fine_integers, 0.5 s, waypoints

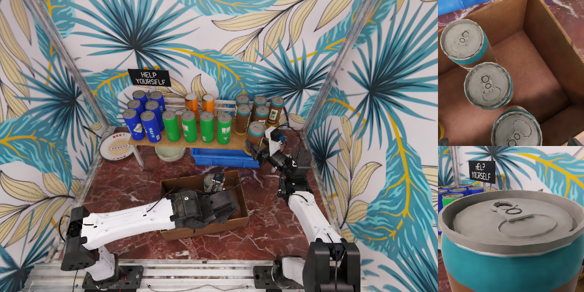R 390 -197 332, 75 66 7, 66 -75 5, 56. L 199 -55 212, 57 -19 -80, -35 -93 -2, 81. Camera -98 -59 896, 63 -2 -78, 0 -100 2
39038,-19723,33200,-17314,-7057,-18888,5633,19945,-5522,21210,28466,-5330,9559,8127

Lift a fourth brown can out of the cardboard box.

45665,-32482,32168,-19747,-4505,-19447,4429,19885,-6074,17204,29304,-190,11362,8154
